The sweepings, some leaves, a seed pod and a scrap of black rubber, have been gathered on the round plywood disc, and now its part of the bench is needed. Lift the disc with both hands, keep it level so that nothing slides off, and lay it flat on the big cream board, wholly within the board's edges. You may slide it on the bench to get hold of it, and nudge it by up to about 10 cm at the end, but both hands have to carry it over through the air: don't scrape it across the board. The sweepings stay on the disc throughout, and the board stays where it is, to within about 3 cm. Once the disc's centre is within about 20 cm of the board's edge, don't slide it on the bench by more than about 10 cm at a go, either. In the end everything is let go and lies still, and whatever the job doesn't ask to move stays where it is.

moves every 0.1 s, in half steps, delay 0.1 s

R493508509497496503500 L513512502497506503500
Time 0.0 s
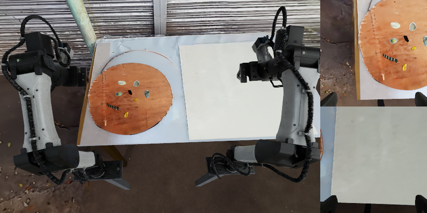C561 R588639358497587549600499507094 L418640355500588547600500500094

R483514517494492506500 L527524503496514506500
R470528530488486515495 L544542505493522511500
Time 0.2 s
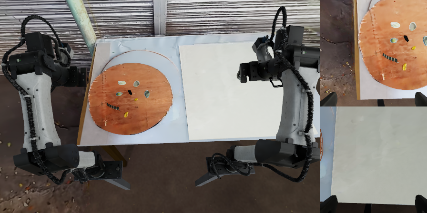C561 R588640359497587548600499507094 L419641354501589546600499499094

R457534539486482520495 L556548508495530515500
R455526535490480519500 L545534507499526515500
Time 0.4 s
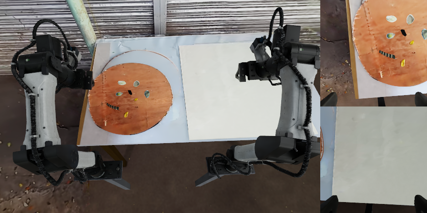C561 R587643361494589544600502509091 L424647355503591541600500493094

R449522535490478520500 L544528505504528516500
R447518536493478522500 L546528503505530520500
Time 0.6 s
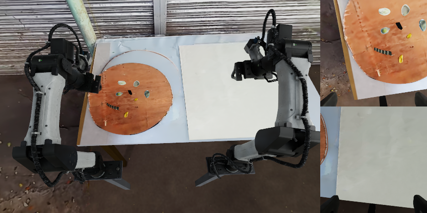C561 R584647364488591539599508512090 L429651355504593538599502485094

R452514532494480519500 L543524502504528518500
R448520532493480522492 L544526499505530520500
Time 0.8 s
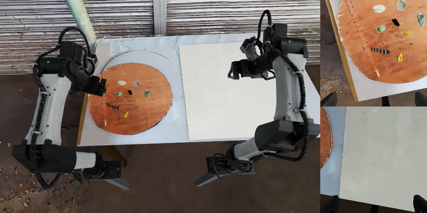C561 R581650366483592535598513516090 L433655354504593536597505477094

R444520535492478524492 L545530496507530519500
R448514533495480521500 L542528493506528517500
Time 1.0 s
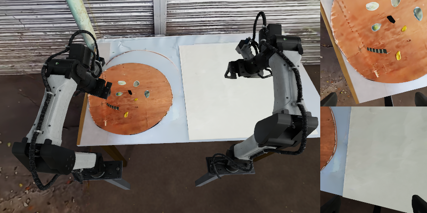C561 R578652368477592531597517519084 L437659354503594534595509469094

R444520535494480524500 L543530491506528517500
R439522532492480526500 L546530492509530518500
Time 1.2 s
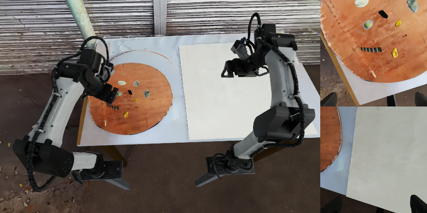C561 R575655371472592527595523521082 L442663353502595532592511461094

R445516530494480524500 L542526491509528518500
R444522533492480524492 L542528487509530518500
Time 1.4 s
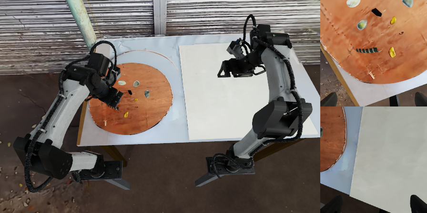C561 R572658373467592522593528524082 L446667351501595531587514454094

R439524532490480527492 L542528487511530517500
R444518527492482524500 L536524487510528516500
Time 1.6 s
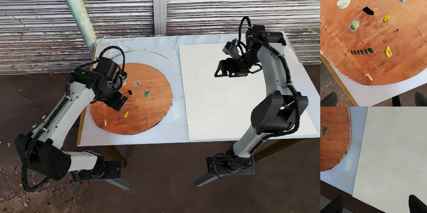C561 R569661375462591518591533526077 L450670350499595531583518447094

R439524526490482527500 L537526485510530516500
R435526526489482529500 L540530481512532517500
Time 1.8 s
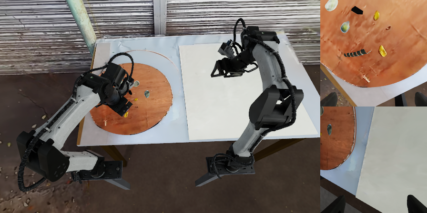C561 R565664377457589513588539528075 L454674347498595530577521440094

R442520523490484527500 L534524483512528515500
R438528522487484528492 L535528479512530517500
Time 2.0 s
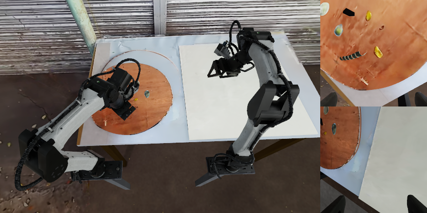C561 R562667379452587508585544529075 L458678345497595531571524434094

R434530524486484531492 L535528479514530516500
R443522518489486527500 L527524482512526515500
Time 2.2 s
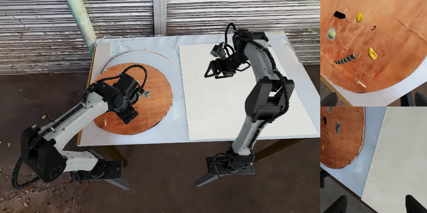C561 R559671381447585504582549530069 L461681343496595532565527429094

R438530516485486529500 L531526478512530515500
R433532515484488531500 L532528476514532516500
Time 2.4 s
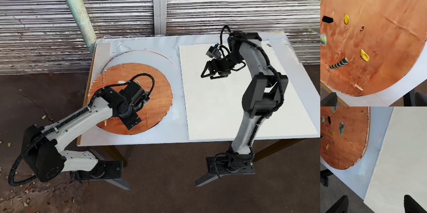C561 R555675383443582499578554530067 L464685340495594533557530424094

R441522513487490528500 L525524480514526514500
R436530510483490529492 L525528476514530514500
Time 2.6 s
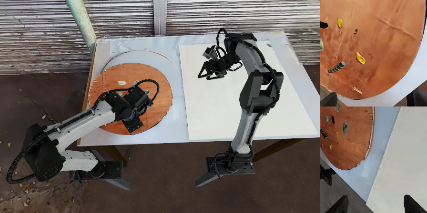C561 R551678385439579495575560529067 L467688337494594534549533419094

R432534512482488532492 L527530475516530515500
R443524512485490529500 L519524481514526514500
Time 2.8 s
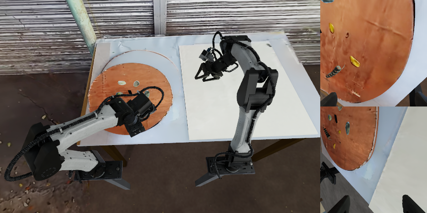C561 R548681386435576491571564528062 L469691334494593537542536417094

R440532505481492530495 L519526476514528514500
R441528502479494531495 L517526481514526514500
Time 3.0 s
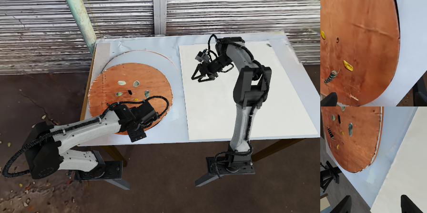C561 R544686387432572486567569527059 L471694331494592539534538414094

R444524503481494530500 L512528481514526514500
R446524503482494528500 L512524481511524513500
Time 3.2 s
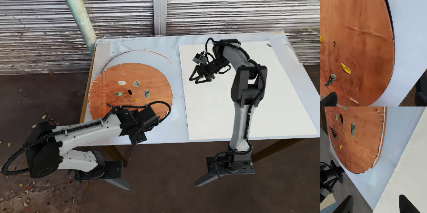C561 R541689388428568483563573525055 L472696328494591541527541413094

R452518496482496526500 L509520488513520512500
R458510496483496523500 L507516491510518511500
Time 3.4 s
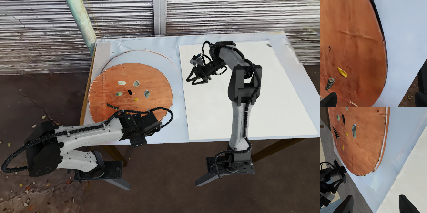C561 R538692389426564480560577523055 L474699326495590543521543412094

R463506496484496521500 L504514492510516511500
R469502492485498518500 L501510497510512509500
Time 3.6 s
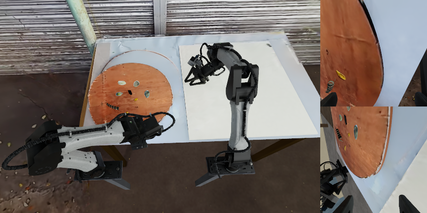C561 R536694390424561478557579523055 L474700325495589544516545412094

R471500485483498517495 L499508498508510510500
R473500484482498515495 L499508496507510508500
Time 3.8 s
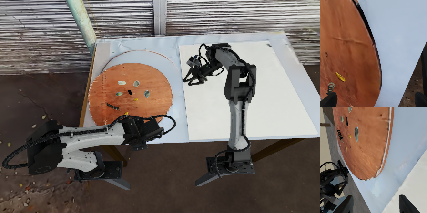C561 R535695390423559478555580523054 L475701324496589546513546412094

R473504484482498515500 L499508496507510508500
R473508484479498514500 L496510495508512510500
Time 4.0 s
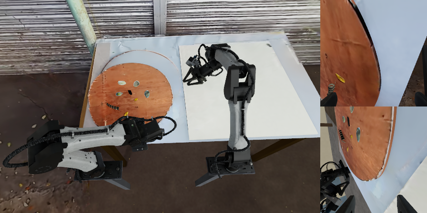C561 R534696391422558477554581522051 L475702324496589546511546412094

R475502483481498513500 L497506497507510508500
R479496484483498512500 L496504499507506508500
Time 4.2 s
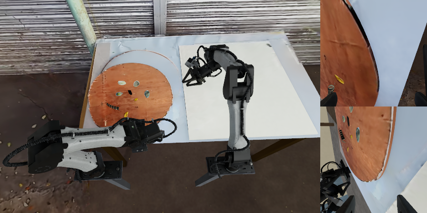C561 R533697391421556476552582521051 L476702323496588547509547412094

R483490483484500510500 L495502504505504507500
R486488484486500509500 L493500505505504507500
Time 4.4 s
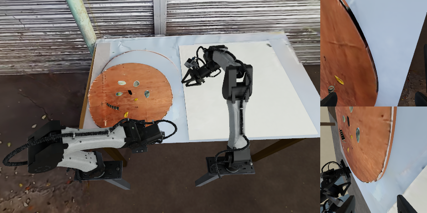C561 R532698391421556476552583521051 L476703322497588547508548412094

R486490484486500509500 L493500505505502507500
R486490484486500509500 L493500505505502507500
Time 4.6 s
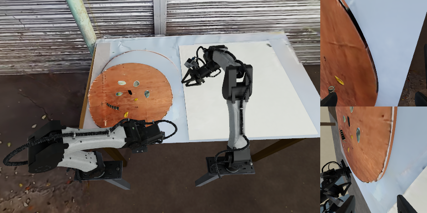C561 R532698391420555476551583521051 L476703322496588548507548412094

R488492485486500507500 L492500503504502505500
R493496486489498504500 L494500502
